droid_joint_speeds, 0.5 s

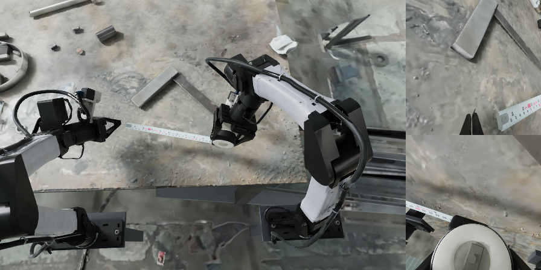R joints 26 109 78 -72 -30 31, 233 -89 93, -38 38 -84, -20 -92 -33, 66. L joints 8 88 31 -3 46 4, 307 224 53, 45 -65 -61, -30 -75 58, 0. Camera -35 -13 881, 34 -2 -94, -4 -100 1

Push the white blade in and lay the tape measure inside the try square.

[0.00, 0.00, 0.00, 0.00, 0.00, 0.00, 0.40, -0.24, -0.02, -0.12, 0.29, -0.10, -0.27, 1.00]
